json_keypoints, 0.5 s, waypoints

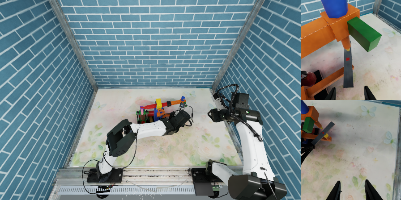R 275 -321 259, 60 15 -79, 23 -97 0, 34. L 332 -156 163, 78 -36 -50, -42 -91 -1, 39. Camera -123 35 861, 64 0 -77, 0 -100 -1
{"right": {"points": [203.4, -338.7, 353.6, 268.8, -295.1, 259.0, 281.5, -347.3, 258.9]}, "left": {"points": [238.3, -112.9, 222.9, 320.0, -183.1, 162.3, 345.0, -129.5, 162.8]}}

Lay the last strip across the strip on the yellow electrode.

{"right": {"points": [203.4, -338.6, 353.5, 268.6, -294.8, 258.9, 281.4, -347.3, 258.7]}, "left": {"points": [233.1, -106.2, 229.3, 315.4, -175.4, 168.2, 340.0, -120.5, 168.6]}}
